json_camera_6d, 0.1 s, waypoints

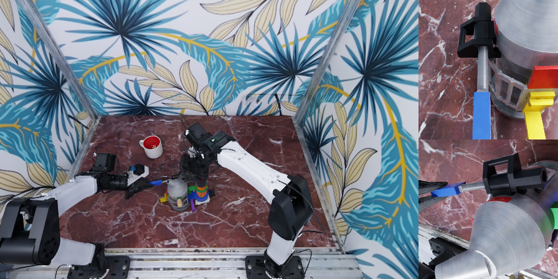R -95 138 757, -57 56 61, 82 42 38, 27. L -231 177 837, 84 16 52, 23 76 -60, 10. Camera 883, 1 -62 -78
{"right": {"position": [-0.095, 0.138, 0.757], "rotation": [0.045, -0.715, 0.698, 0.821, 0.425, 0.382], "gripper": 0.027}, "left": {"position": [-0.231, 0.177, 0.837], "rotation": [0.497, -0.624, -0.602, 0.230, 0.764, -0.602], "gripper": 0.010}}

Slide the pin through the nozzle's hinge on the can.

{"right": {"position": [-0.095, 0.138, 0.758], "rotation": [0.040, -0.715, 0.698, 0.819, 0.423, 0.386], "gripper": 0.027}, "left": {"position": [-0.226, 0.176, 0.838], "rotation": [0.492, -0.627, -0.604, 0.230, 0.763, -0.605], "gripper": 0.000}}
